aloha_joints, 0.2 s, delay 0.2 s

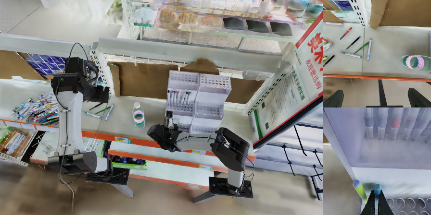R joints 68 111 65 -11 57 49, 290 22 89, 89 -5 -45, -3 -100 5, 6. L joints 13 77 99 -85 5 11, 272 356 302, 46 1 -89, 0 -100 -1, 92. Camera -157 44 926, 54 3 -84, 9 -100 2
[0.227, 1.345, 1.724, -1.485, 0.095, 0.199, 1.00, 1.181, 1.933, 1.129, -0.190, 0.996, 0.852, 0.07]

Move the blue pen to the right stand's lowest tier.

[0.227, 1.345, 1.724, -1.485, 0.095, 0.199, 1.00, 1.208, 1.822, 1.116, -0.154, 1.062, 0.814, 0.00]
